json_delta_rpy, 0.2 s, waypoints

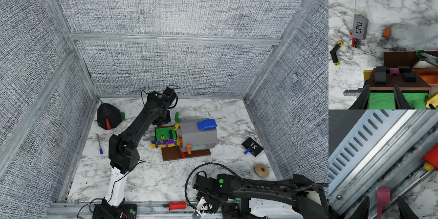R 21 -111 29, -22 16 -96, 72 69 -5, 42. L 390 98 190, 24 3 -97, 11 -99 0, 35. Camera -92 98 900, 63 -3 -78, -1 -100 3

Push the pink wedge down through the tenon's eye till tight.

{"right": {"position": {"x": -0.5, "y": -2.3, "z": -12.4}, "rotation": {"roll": -0.5, "pitch": -0.6, "yaw": -1.3}, "grip": 0.00}, "left": {"position": {"x": 0.0, "y": 0.0, "z": -0.8}, "rotation": {"roll": -0.6, "pitch": -0.2, "yaw": -0.1}, "grip": 0.39}}
